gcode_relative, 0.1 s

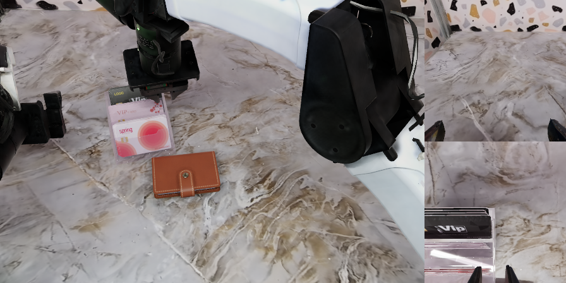R 363 95 91, 30 8 -95, 29 -96 1, 20. L 333 314 97, 95 14 -27, 14 -99 -4, 91. Camera -120 -14 517, 67 4 -74, 5 -100 -1

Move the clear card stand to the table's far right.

T1 G91 G1 X-0.3 Y-0.4 Z0.0 A-0.1 B0.2 C0.0 S18.6
